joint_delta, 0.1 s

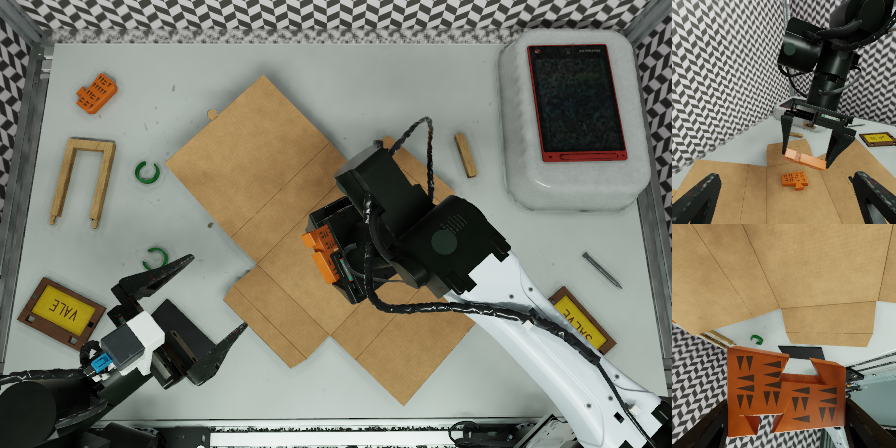R joints 40 103 100 -63 -22 104, 277 13 205, 4 52 -85, -86 -42 -30, 76. L joints -17 30 28 5 32 5, 212 140 308, 63 -77 3, -77 -63 -9, 91. Camera 155 7 851, 25 -1 -97, -1 -100 1

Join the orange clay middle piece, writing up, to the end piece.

R528570551446620476484 L526535581335449501501
